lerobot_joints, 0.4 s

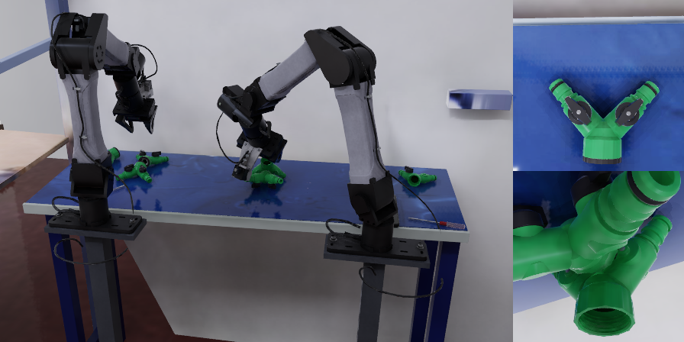R joints 56 106 69 -29 39 -107, 309 -29 92, 68 -10 -73, 35 91 21, 67. L joints 4 89 63 -36 2 3, 373 338 120, 45 1 -89, 1 -100 -1, 54. Camera -1010 -241 610, 91 16 -39, 18 -98 0
{"right_j1.pos": 56.3, "right_j2.pos": 106.1, "right_j3.pos": 68.8, "right_j4.pos": -29.3, "right_j5.pos": 39.1, "right_j6.pos": -106.7, "right_grip.pos": 73, "left_j1.pos": 4.4, "left_j2.pos": 89.4, "left_j3.pos": 62.5, "left_j4.pos": -35.6, "left_j5.pos": 2.3, "left_j6.pos": 3.3, "left_grip.pos": 59}

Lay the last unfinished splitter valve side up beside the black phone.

{"right_j1.pos": 53.0, "right_j2.pos": 110.1, "right_j3.pos": 67.1, "right_j4.pos": -19.9, "right_j5.pos": 35.6, "right_j6.pos": -112.5, "right_grip.pos": 74, "left_j1.pos": 4.4, "left_j2.pos": 85.3, "left_j3.pos": 63.4, "left_j4.pos": -45.0, "left_j5.pos": 2.3, "left_j6.pos": 4.0, "left_grip.pos": 59}
